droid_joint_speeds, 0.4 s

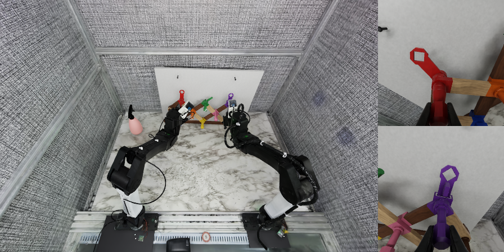R joints 23 94 64 21 24 -7, 494 -175 272, 99 -4 -14, -1 -98 21, 19. L joints -26 104 70 30 -20 39, 518 109 275, 99 -12 -7, -14 -75 -65, 19. Camera -124 59 886, 64 0 -77, 0 -100 0

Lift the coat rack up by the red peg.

[-0.01, -0.01, 0.00, 0.07, -0.03, 0.00, 1.00, 0.01, -0.01, 0.01, 0.02, 0.01, 0.02, 0.94]
